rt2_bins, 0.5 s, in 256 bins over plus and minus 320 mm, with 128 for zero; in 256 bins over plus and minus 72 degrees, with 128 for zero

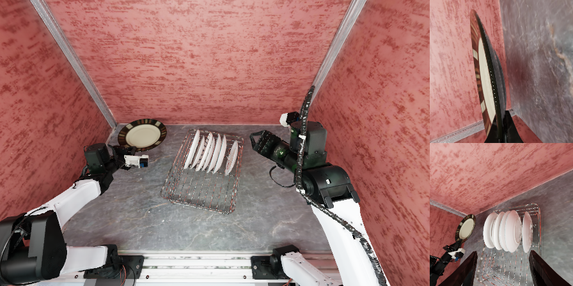R 308 -208 374, 82 34 -46, 1 -81 -59, 59. L 424 302 171, 89 -21 -41, -39 12 -91, 7. Camera -53 -61 799, 63 -1 -77, 0 -100 1

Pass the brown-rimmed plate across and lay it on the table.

0 138 82 126 80 114 130 91 138 135 92 126 127 135 255
